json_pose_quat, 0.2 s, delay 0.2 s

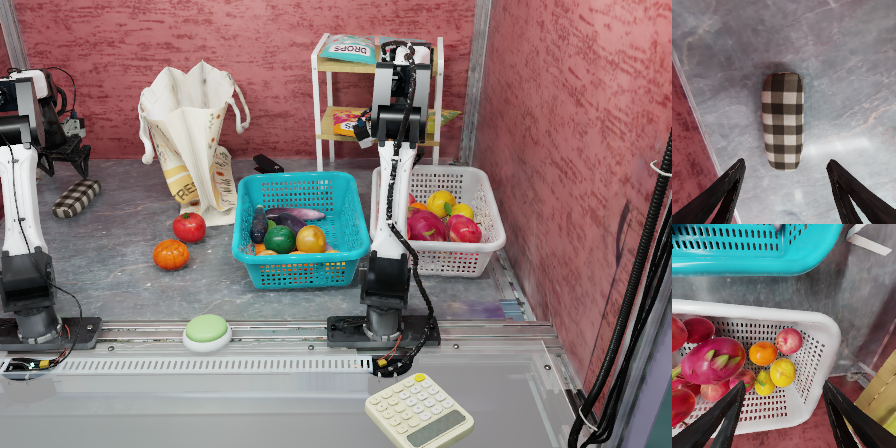R 403 -375 163, 15 3 -99, 99 4 15, 81. L 484 411 95, 22 -5 -98, -18 -98 1, 84. Camera -861 -207 761, 86 -1 -52, -1 -100 0
{"right": {"position": [0.403, -0.375, 0.163], "rotation": [0.047, 0.690, 0.720, 0.063], "gripper": 0.081}, "left": {"position": [0.484, 0.411, 0.095], "rotation": [0.014, 0.990, -0.088, 0.110], "gripper": 0.084}}

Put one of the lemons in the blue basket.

{"right": {"position": [0.413, -0.436, 0.156], "rotation": [0.033, 0.715, 0.697, 0.045]}, "left": {"rotation": [0.013, 0.990, -0.088, 0.111]}}
